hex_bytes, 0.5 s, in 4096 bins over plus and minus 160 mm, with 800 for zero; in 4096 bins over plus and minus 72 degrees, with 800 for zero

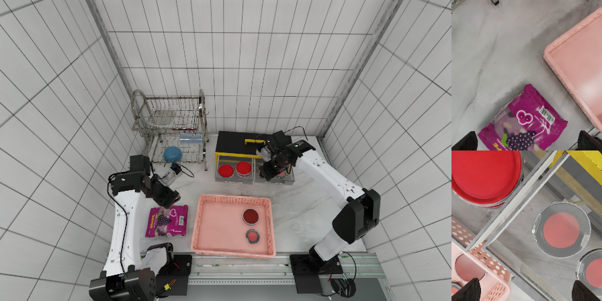R 192 693 456, -20 94 27, 81 1 58, 70. L -213 664 339, 30 88 36, 77 0 -64, 86. Camera 886, 0 77 64, 100 0 0

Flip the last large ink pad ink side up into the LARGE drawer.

47339E97E77C77A9F601180080080080080080011B
